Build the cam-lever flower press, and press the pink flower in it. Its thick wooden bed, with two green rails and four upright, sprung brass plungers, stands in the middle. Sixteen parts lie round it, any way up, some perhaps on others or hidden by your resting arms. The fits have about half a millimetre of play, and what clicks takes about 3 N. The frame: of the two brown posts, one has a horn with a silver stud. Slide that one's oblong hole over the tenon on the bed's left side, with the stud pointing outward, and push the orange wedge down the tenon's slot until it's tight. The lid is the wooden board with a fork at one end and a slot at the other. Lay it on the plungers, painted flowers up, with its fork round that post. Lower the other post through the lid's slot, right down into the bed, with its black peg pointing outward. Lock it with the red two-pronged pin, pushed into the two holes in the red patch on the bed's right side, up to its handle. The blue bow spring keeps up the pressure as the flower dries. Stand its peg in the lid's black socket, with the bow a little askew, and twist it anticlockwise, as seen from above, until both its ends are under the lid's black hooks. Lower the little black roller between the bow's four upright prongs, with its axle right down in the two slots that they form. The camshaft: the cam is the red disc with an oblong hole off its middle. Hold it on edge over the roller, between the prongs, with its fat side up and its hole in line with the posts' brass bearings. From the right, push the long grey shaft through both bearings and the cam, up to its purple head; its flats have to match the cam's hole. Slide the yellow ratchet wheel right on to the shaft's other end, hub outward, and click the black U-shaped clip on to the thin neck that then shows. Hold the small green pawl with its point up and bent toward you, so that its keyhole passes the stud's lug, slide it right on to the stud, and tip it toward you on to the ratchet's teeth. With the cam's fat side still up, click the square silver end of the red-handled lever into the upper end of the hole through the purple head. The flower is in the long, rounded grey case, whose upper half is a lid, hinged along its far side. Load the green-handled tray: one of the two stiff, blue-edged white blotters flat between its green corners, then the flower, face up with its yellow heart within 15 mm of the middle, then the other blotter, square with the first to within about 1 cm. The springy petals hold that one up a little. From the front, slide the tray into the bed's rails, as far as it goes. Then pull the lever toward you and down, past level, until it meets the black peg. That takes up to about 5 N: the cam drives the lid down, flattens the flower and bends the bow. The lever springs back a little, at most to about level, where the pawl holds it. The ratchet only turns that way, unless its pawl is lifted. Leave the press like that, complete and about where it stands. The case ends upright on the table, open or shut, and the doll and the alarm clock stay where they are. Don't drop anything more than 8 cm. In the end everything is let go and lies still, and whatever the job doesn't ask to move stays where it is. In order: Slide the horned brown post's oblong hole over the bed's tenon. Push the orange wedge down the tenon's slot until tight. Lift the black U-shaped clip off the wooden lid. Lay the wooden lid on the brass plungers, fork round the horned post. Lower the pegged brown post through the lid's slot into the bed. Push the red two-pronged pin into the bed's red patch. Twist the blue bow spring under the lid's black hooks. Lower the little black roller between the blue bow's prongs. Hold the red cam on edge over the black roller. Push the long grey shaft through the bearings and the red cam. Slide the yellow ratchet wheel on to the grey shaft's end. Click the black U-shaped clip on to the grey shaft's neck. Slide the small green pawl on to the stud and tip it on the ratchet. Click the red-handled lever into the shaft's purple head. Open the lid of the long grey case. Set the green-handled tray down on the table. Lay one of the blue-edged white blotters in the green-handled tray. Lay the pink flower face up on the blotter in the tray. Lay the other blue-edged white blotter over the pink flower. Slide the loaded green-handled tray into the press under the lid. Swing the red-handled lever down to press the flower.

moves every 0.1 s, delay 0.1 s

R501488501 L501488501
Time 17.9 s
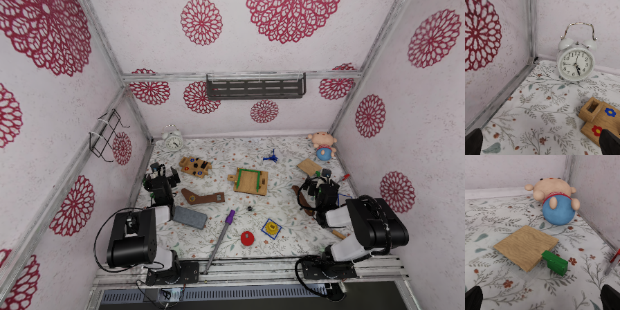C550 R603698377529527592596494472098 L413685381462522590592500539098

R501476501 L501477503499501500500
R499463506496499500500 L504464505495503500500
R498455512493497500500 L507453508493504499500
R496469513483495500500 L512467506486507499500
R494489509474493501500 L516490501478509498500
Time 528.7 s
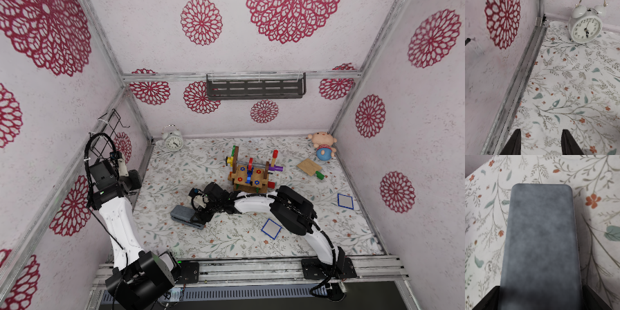C550 R454712336422562493527544585065 L398659358479563574596500527034

R502496504483499505500
R502496504483499505500
R502496504483499505500
R502496504483500505500
R502496504483500505500
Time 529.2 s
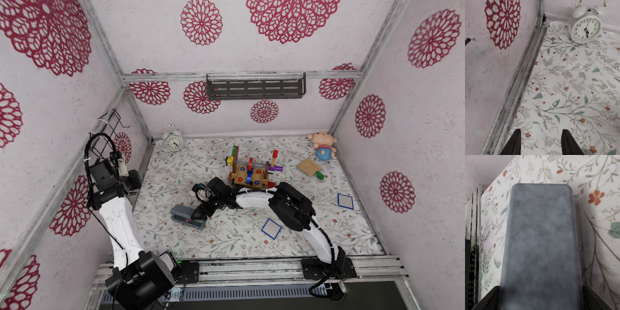C550 R454710338418554480524562575065 L398659358479563574596500527034

R502496505483499505500
R502496505483499505500
R502497505483499505500
R502497505483499505500
R502497506483499505500
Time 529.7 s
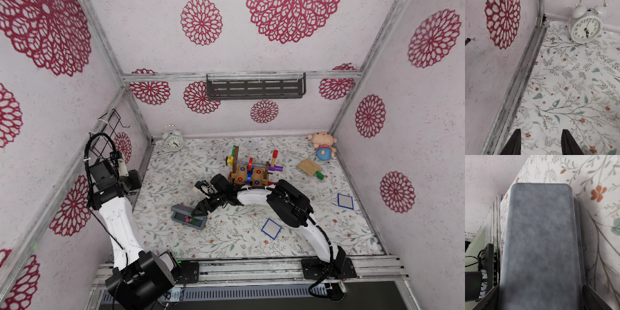C550 R455709339415544470519577560065 L398659358479563574596500527034

R502497505484500505500
R502497505485500505500
R502498504490500504500
R502499503494500503500
R502499502497499501500
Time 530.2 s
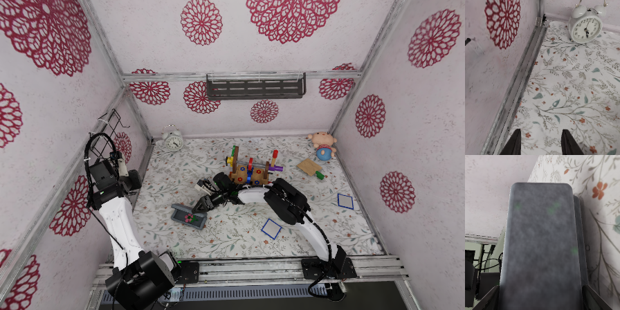C550 R455709340413535464516587547065 L398659358479563574596500527034

R502499502
R503500502
R503500502
R502500501
R501499501
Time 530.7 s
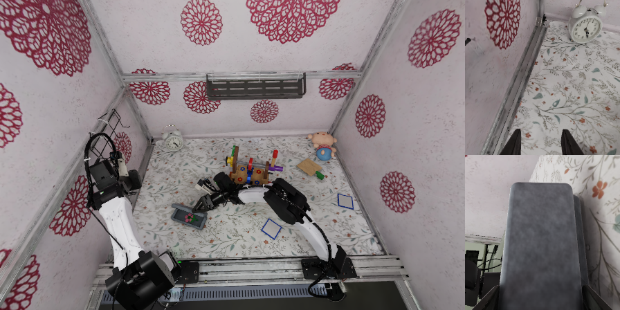C550 R455709341413534463515588545065 L398659358479563574596500527034

hold
hold
R500499501501500500516
R500500501501500500516
R500499501501500501510
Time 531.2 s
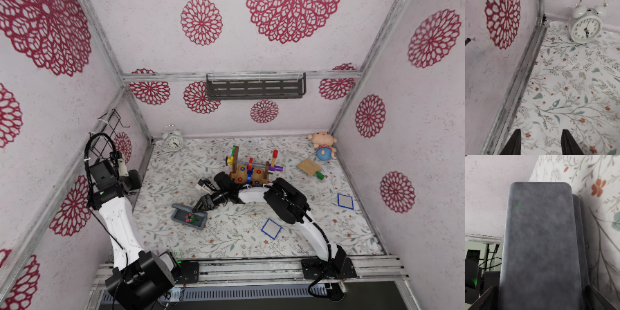C550 R455709341414534463516588544079 L398659358479563574596500527034

R499498501
R499498501
R499498500
R498498497505500500513
R496499494509499499513
R496499494512500498507
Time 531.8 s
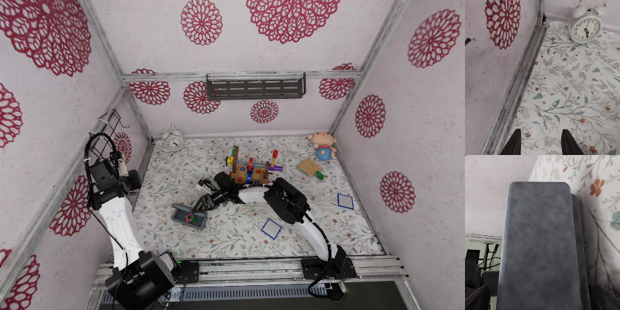C550 R455709341414535463515587546091 L398659358479563574596500527034

R498499495513501496500
R498499495515501495500
R498498494515502494500
R498497496516502494507
R498496497516502494507
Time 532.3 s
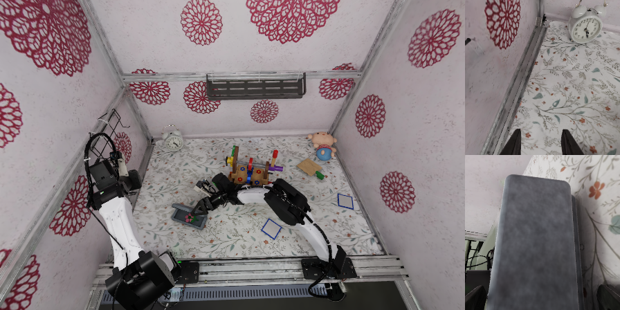C550 R454711339415542468517579559094 L398659358479563574596500527034

R497497499516502494500
R496498501515502493500
R496498502515503493500
R497499502515503493500
R497499502516503493500
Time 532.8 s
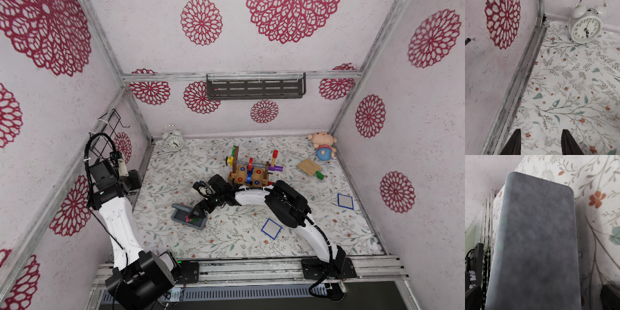C550 R452712339417551476520567571098 L398659358479563574596500527034

R497499502515503493500
R497499502515503493500
R498499502515502493500
R499497504515503493500
R500496506515503493500
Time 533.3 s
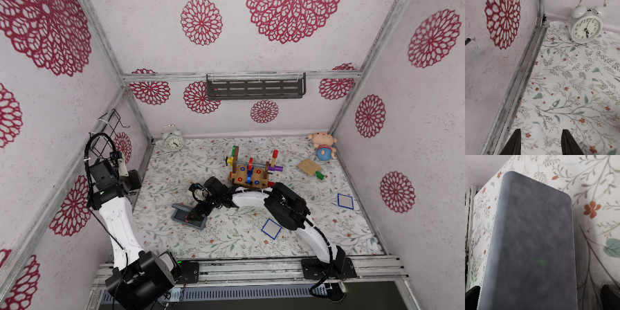C550 R450714340420558485524553581098 L398659358479563574596500527034

R502492508516503493500
R504488510516502493500
R505484512516502494500
R506480512516502495500
R506476515515502496500
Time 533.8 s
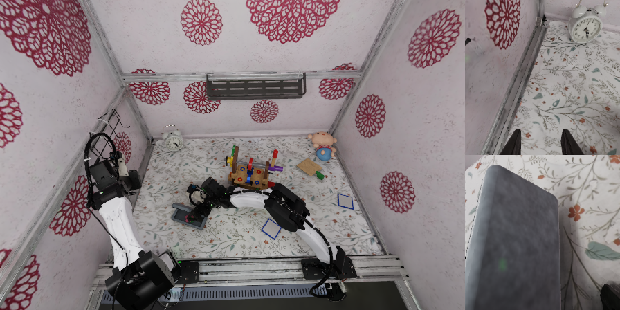C550 R451716343425566496528537588098 L398659358479563574596500527034

R506472517515503497500
R506469518513502498500
R505468517511502499500
R505469516508501500500
R506469518506502501500
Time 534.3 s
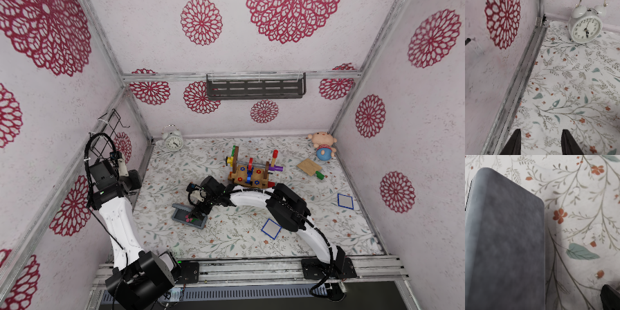C550 R452714347428570502528527592098 L398659358479563574596500527034

R507470520505502501500
R507471520504502502500
R505474513503501502500
R504477510503501502500
R503479507
